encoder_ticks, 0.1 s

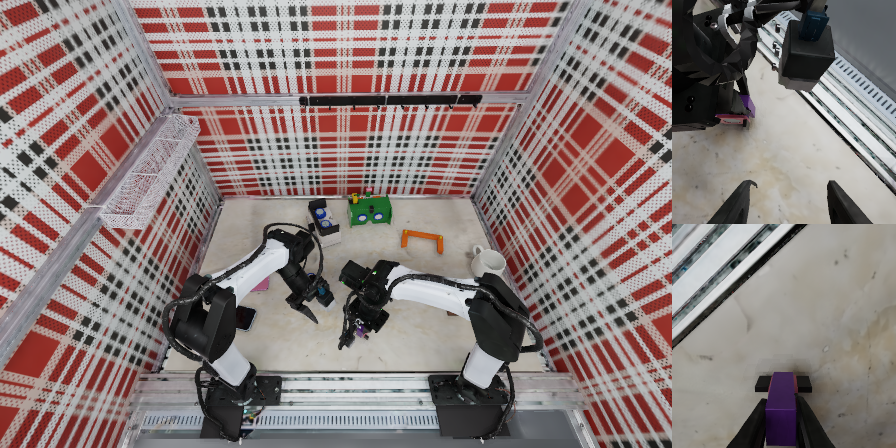R joints 54 100 70 -58 -14 -86, 149 -24 73, -20 16 -97, 64 77 0, 18. L joints -27 94 70 -79 43 108, 165 92 152, -46 -53 -71, -76 65 1, 55. Camera -122 51 885, 63 0 -77, 0 -100 0
2668,3191,2843,1392,1885,1072,18,1740,3120,2849,1150,2533,3276,55

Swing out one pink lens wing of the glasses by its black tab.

2654,3161,2882,1312,1860,1077,3,1740,3120,2849,1150,2533,3276,55
